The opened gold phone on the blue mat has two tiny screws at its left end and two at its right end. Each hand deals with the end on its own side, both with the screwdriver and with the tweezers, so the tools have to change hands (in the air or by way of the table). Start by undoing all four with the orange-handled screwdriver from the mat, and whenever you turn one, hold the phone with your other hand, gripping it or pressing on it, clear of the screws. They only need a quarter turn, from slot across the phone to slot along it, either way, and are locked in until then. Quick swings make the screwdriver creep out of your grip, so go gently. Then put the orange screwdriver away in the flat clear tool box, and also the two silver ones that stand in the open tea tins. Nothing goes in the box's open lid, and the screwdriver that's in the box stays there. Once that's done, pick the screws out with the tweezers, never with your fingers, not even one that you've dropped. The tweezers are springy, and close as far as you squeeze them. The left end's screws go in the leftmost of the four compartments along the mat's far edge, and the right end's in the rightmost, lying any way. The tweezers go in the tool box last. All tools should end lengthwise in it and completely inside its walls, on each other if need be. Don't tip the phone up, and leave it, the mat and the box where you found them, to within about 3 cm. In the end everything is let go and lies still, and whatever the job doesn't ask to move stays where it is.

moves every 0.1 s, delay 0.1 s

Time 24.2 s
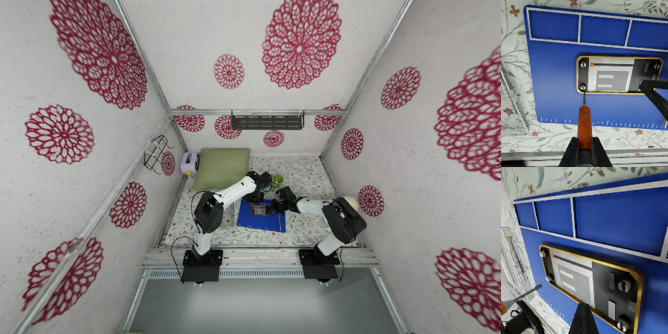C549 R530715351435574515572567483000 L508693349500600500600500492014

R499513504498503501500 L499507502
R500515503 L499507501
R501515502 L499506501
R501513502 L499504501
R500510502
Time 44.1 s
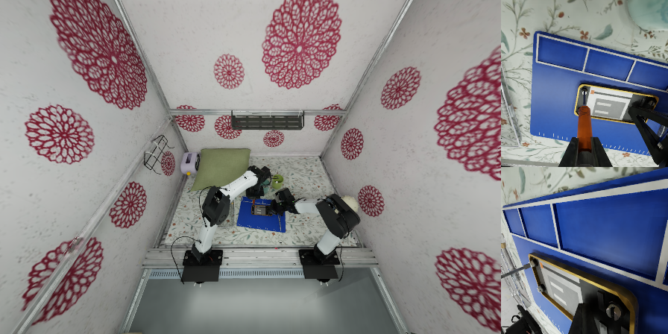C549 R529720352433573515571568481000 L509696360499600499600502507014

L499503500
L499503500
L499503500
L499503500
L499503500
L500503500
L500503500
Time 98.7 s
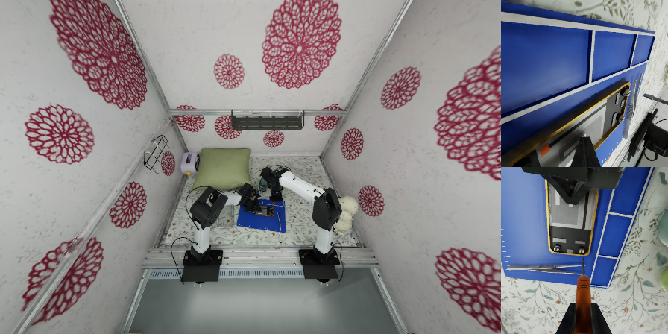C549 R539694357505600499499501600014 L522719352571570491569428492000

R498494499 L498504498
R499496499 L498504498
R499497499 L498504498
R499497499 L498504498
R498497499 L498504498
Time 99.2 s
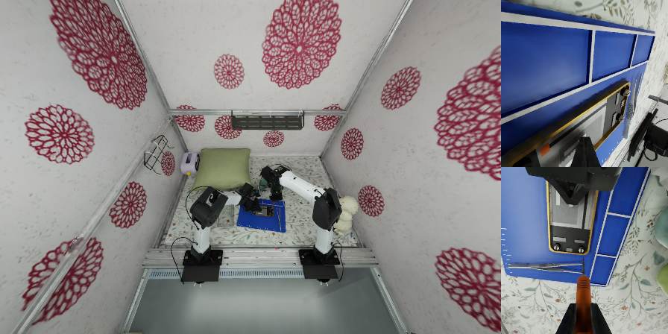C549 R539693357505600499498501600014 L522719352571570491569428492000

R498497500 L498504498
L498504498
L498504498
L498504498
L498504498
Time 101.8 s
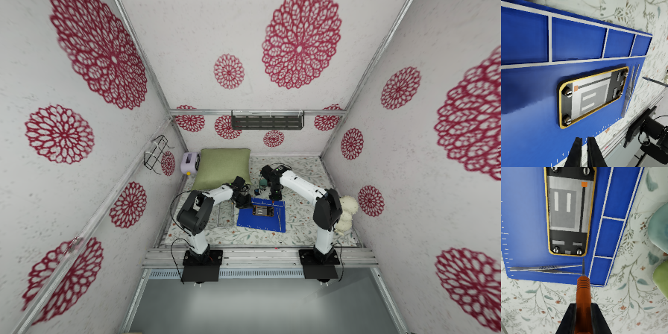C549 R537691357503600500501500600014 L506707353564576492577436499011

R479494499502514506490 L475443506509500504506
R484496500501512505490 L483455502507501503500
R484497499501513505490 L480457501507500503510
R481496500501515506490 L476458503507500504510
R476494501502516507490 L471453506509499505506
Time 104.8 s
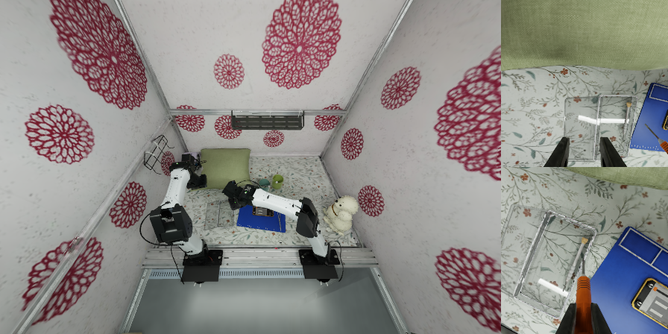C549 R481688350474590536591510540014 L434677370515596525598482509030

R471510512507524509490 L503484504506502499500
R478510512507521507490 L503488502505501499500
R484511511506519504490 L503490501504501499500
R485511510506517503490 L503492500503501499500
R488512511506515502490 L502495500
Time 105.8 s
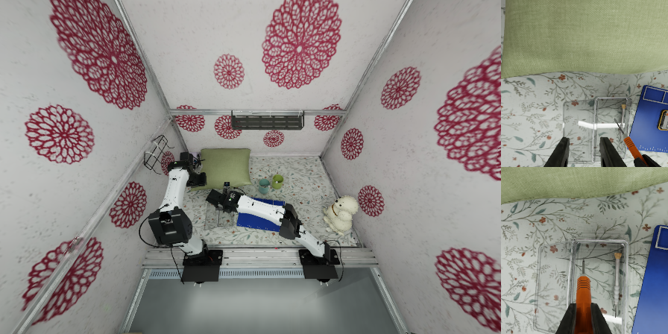C549 R465689350475583550597523510014 L435673372516594530598481507030

R494514507505508499490
R498514507504506498490
R500514508504505497490
R501513508504505497490
R500512508505504497490
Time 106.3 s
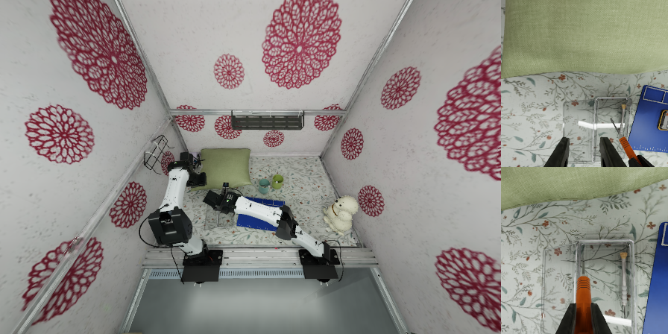C549 R462689350476582551597524506014 L435673372516594530598481507030

R501513508504504497490
R501514508504504497490
R500512507504503498490
R499507505503502499490
R498501503
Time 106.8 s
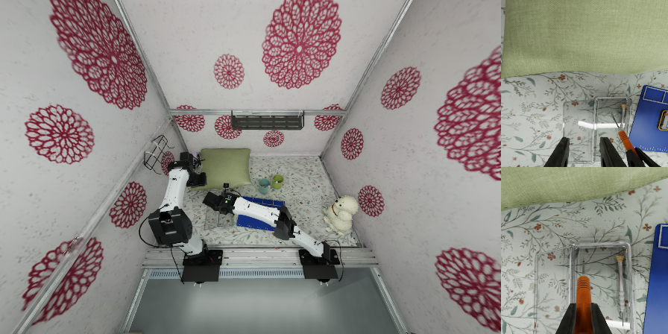C549 R463692352480582554598521504014 L435673372516594530598481507030

R498500501
hold
hold
R500502499
R501502499
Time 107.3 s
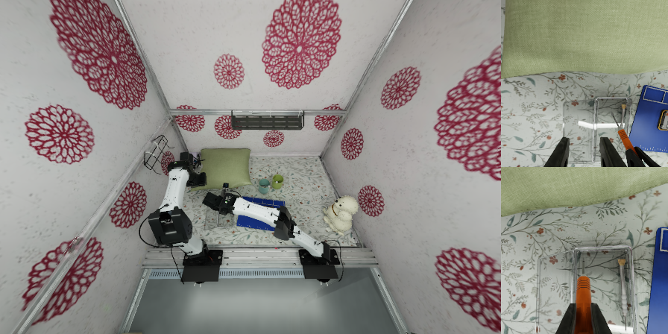C549 R462692352480580556597522503014 L435673372516594530598481507030

R501503499
R501502499
hold
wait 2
R500503499499499500508
R500507499
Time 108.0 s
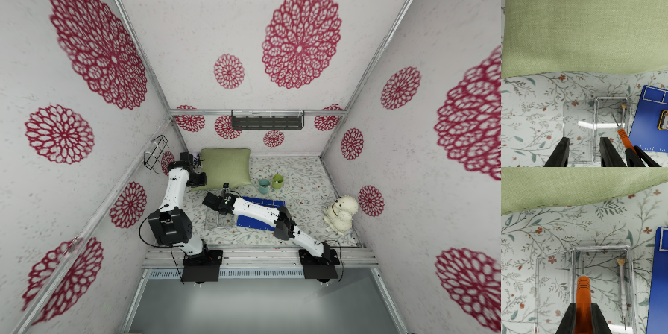C549 R463693352480581556598522503014 L435673372516594530598481507030

R499515499
R498516499
R495515498501499503500
R493510497501498505500
R491505492501498506500
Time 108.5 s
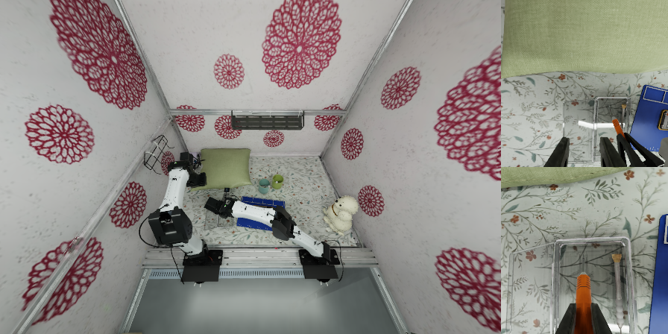C549 R464705352484582555599517503014 L435673372516594530598481507030

R493506488500499505500
R493506485500499505500
R494506486499500504500
R495503487499500504500
R495500490498500504500
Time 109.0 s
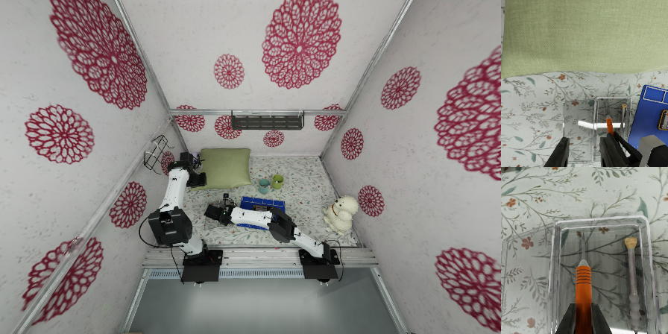C549 R462712348482580557598519505014 L435673372516594530598481507030

R496503491498500503500
R497504490498499502500
R497505490497499501500
R497506489497499501500
R497508490497498501500
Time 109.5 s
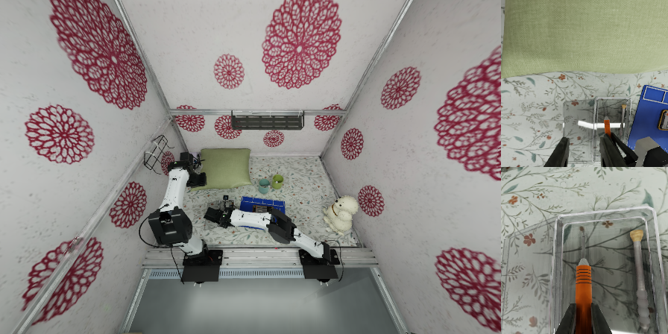C549 R461713346480579558598521504014 L435673372516594530598481507030

R497510491497499500500
R499511492497499500500
R499509493496499499500
R500509494497499499500
R500509494497498499500
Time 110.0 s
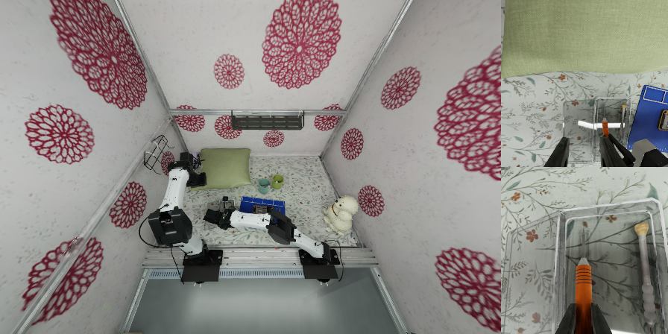C549 R460714345479579558597523504014 L435673372516594530598481507030

R500509494497498499500
R500509494497499499500
R501508494497499499500
R501507495497499499500
R501507495497499498500
R501507496497499498500
R502506496498499498500
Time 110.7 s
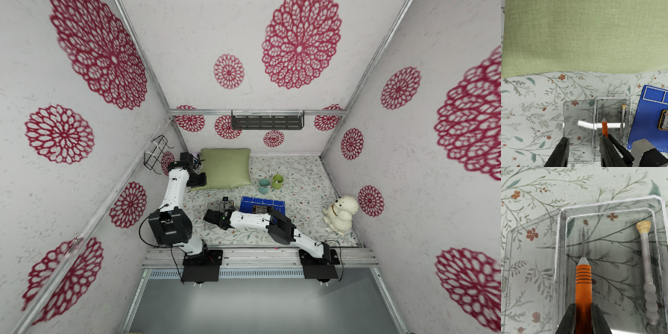C549 R460715345479579558597523504014 L435673372516594530598481507030

R502505497
R502502498
R502501499
hold
hold
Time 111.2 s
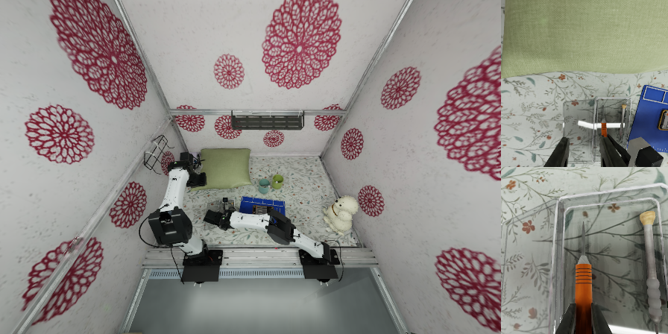C549 R460716343479581555597522505014 L435673372516594530598481507030

R501498502
R501497503
R500497503
R499496504
R499496504
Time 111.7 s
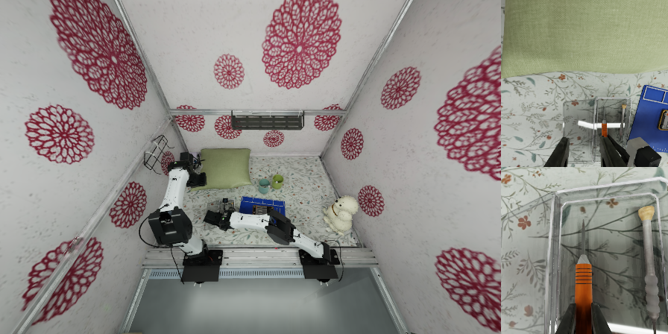C549 R460717343480581555598521505014 L435673372516594530598481507030

R499496503
R499496503
R499496503
R499496503
R499497502
R498496502501500501514
R499496502
R498496502501500501496
R498496501501500501489
R498496502501500502493
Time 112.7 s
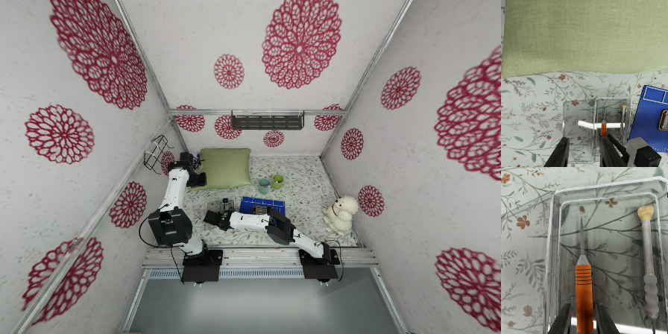C549 R460717343480581555598521505019 L435673372516594530598481507030

R498497502
R498497501
R498497500
R499498501501500501507
R500498501500500500507
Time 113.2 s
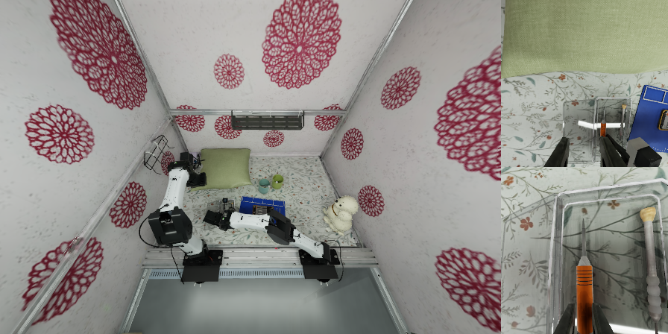C549 R460716343479581555597522505017 L435673372516594530598481507030

R501499500500500500505
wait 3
R501495500
R501492500
R501483500
R500474499
R502459501500499500500
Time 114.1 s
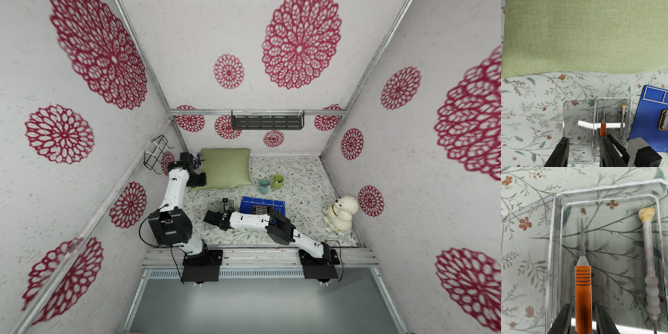C549 R460716343480581555598521505022 L435673372516594530598481507030

R504447503500497501500
R520442509499493498505
R534436516498489497505
R546436522497484495506
R552441525496481494500
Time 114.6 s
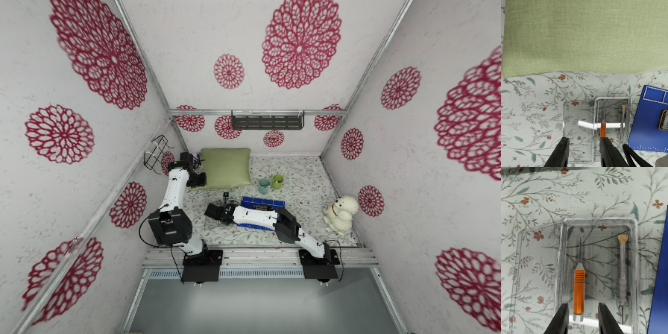C549 R466701346479582554598518511027 L435673372516594530598481507030

R547458520495480494500
R541474514494480493500
R536484508494480493500
R522491501495484495500
R524491502495484497500
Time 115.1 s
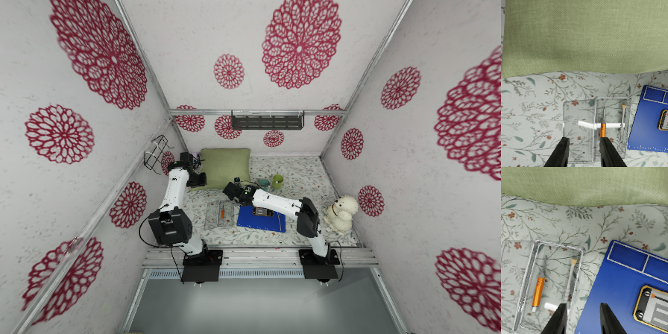C549 R485687357478585547596510526030 L435673372516594530598481507030

R527488506496484498500
R535486511495484498500
R525483511497487500500
R524483509497486500500
R527487506496484499500
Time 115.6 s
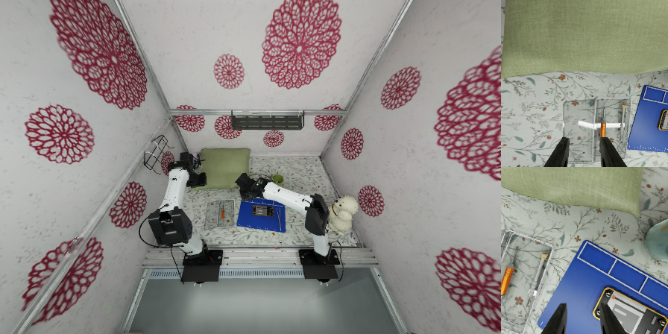C549 R498686363478589541592505538030 L435673372516594530598481507030

R534489507495483498500
R527488505496486499500
R527487506497486499500
R527488505496484499500
R533488506495483498500
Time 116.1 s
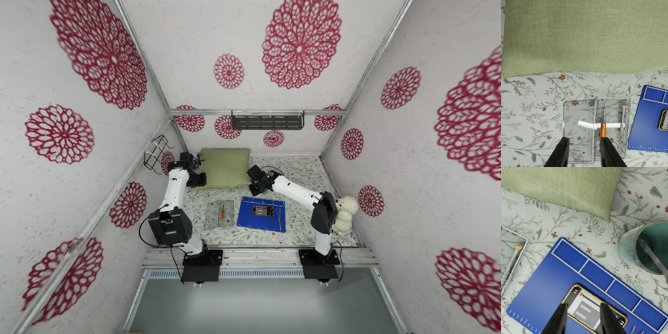C549 R510684369478591536587502550030 L435673372516594530598481507030

R527489504496486499500
R528488504496486500500
R527487504497485500500
R530487505496484500500
R521487503497488501500
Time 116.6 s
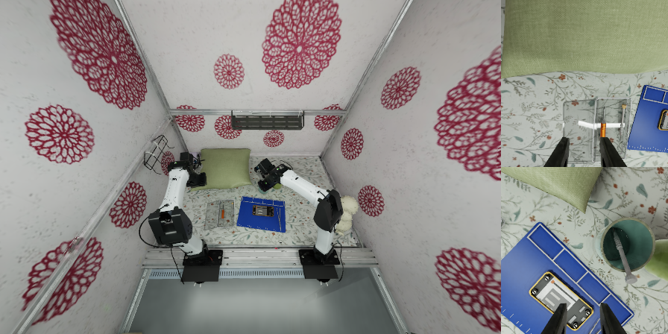C549 R524684374479594529579499561030 L435673372516594530598481507030

R517486502498489502500
R511484501499489503500
R511484502499490504500
R512484504499491504500
R510484503499493504500
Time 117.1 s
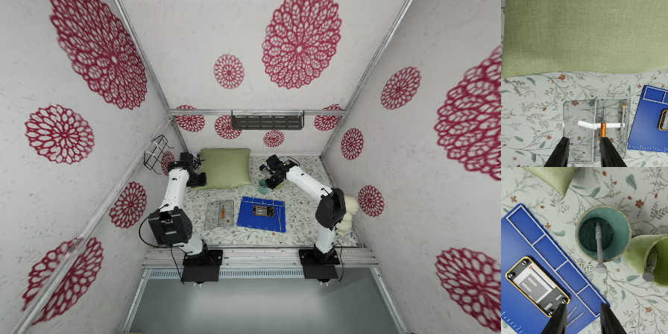C549 R535683378481595524573497568030 L435673372516594530598481507030

R504485501499493505500
R501487499499494505500
R501489499498495505500
R502489500498495504500
R502489501498495504500
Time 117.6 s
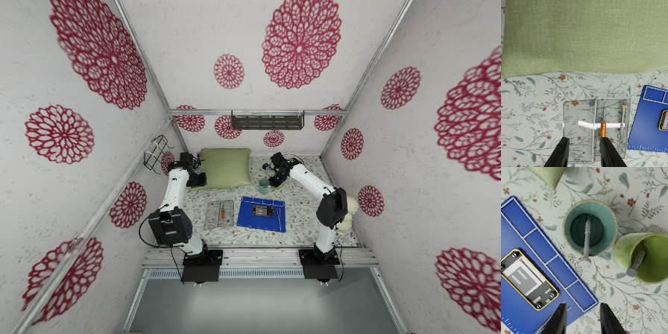C549 R538682379480595523570497571030 L435673372516594530598481507030

R501491500498496504500
R499494498498497504500
R496495497497497505500
R495495497497498505500
R495495497497498505500
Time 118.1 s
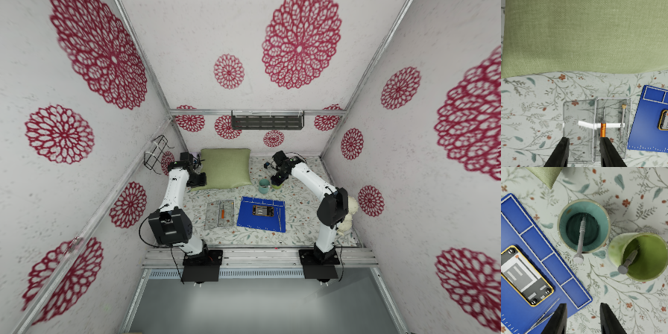C549 R540681380480595523568496573030 L435673372516594530598481507030

R495495497498498505500
R494495498498498505500
R495495498498499504500
R496496499499499503500
R498499499
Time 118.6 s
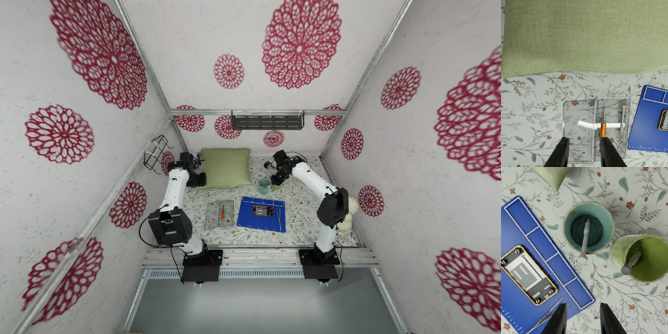C549 R539679380477595522568500574030 L435673372516594530598481507030

R500502499
R500503499
R501503500
R501503500
R501503500
R501503500
R501503500
R501502500
R501502500
R501502500
R501502500
hold
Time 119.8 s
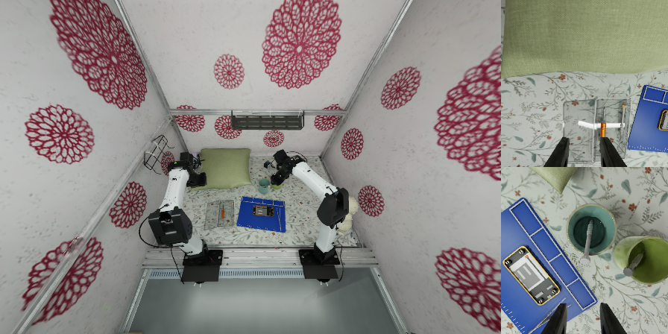C549 R539679379475595521567501574030 L435673372516594530598481507030

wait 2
R498505502499503499500
R497509504499505499500
R492520508498511498500
R489525511497515497500
R490521510498513497500
R489519508499512498500
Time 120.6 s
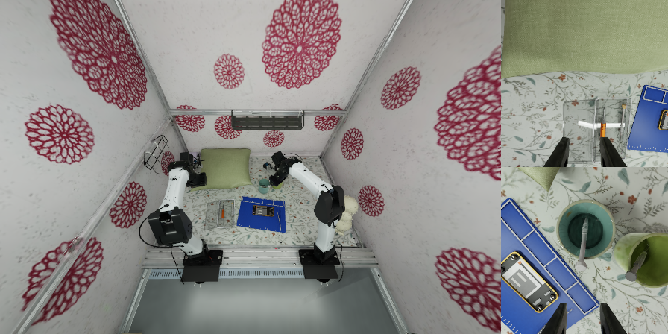C549 R538686381480596519573502568030 L435673372516594530598481507030

R490511509501511499500
R491509510502510500500
R492508508501508500500
R493508507501506500500
R494506505502504500500
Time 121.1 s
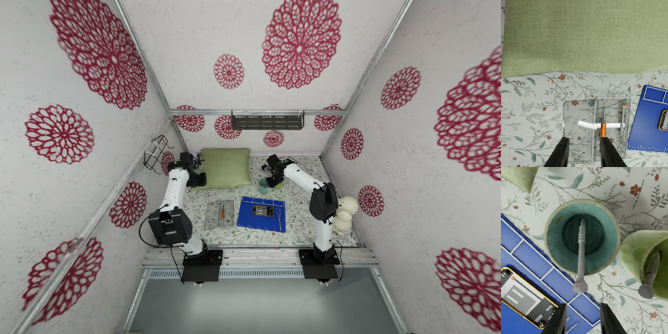C549 R536693383484597518580502560030 L435673372516594530598481507030

R494505504502503500500
R494507503
R495507502
R495508501
R495509501
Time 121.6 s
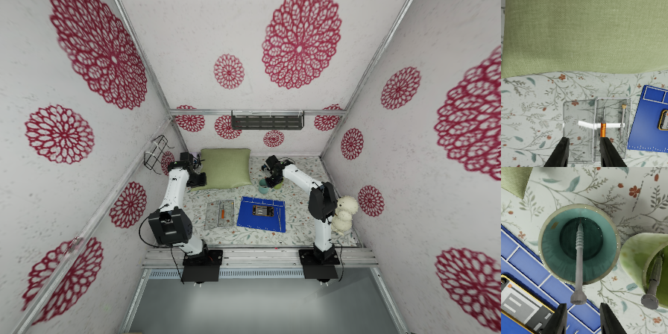C549 R536696385485597519581501559030 L435673372516594530598481507030

R495506501
R495504501
R496502501
R496501500
R496501500
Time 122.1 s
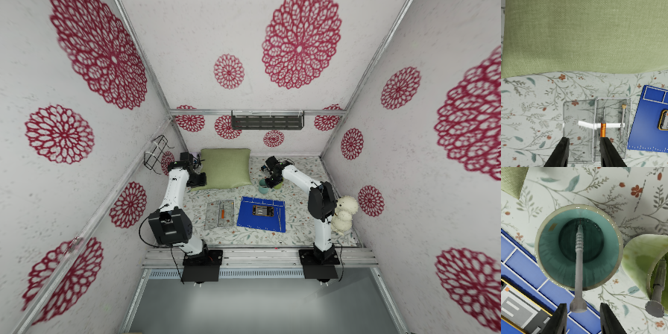C549 R535697385485597519581501558030 L435673372516594530598481507030

R497501499
hold
hold
hold
R501501500500500500471
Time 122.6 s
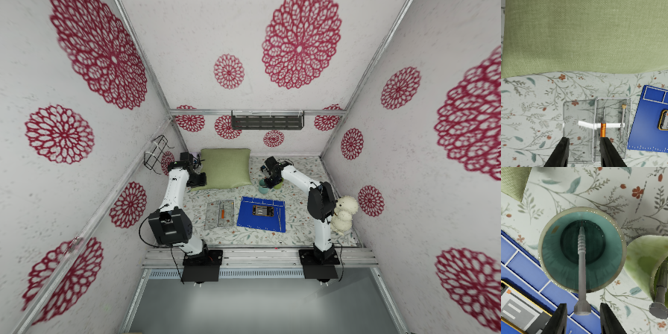C549 R534697385485597520582501558030 L435673372516594530598481507030

R500500500500500500471
R500500500500500500488
R500500500500500500487
R500500500500500500487
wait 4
R502494498
R503489496
R507474491
R510460486
R514445481
R515432478
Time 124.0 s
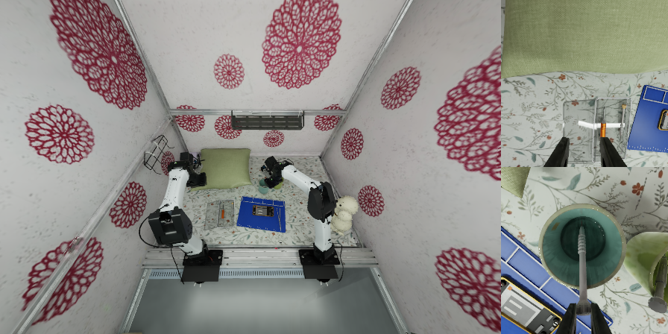C549 R535695383486597519582501558014 L435673372516594530598481507030

R507432475503501502490
R499438473503503504490
R487457470503507505490
R474470468503510506490
R469478471503511507490
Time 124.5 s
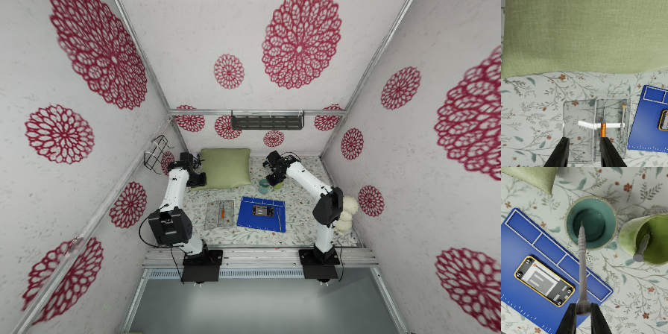C549 R534679376485597521584502555014 L435673372516594530598481507030

R468484474504513507490
R468486479505515508490
R467486481506516509490
R477483488506513508490
R476483489507513509490
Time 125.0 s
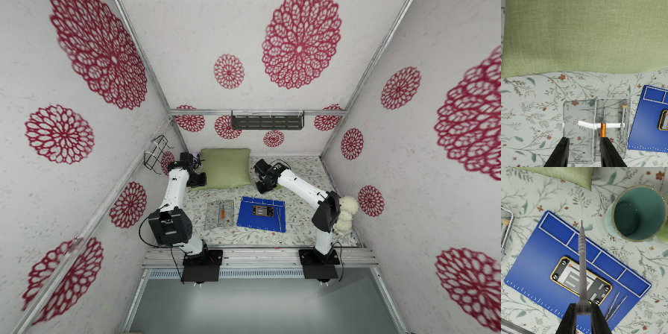C549 R519680364484596522589504545014 L435673372516594530598481507030

R473484488507513509490
R468486485507514509490
R474485488506510508490
R474488489506511508490
R472491490506512508490
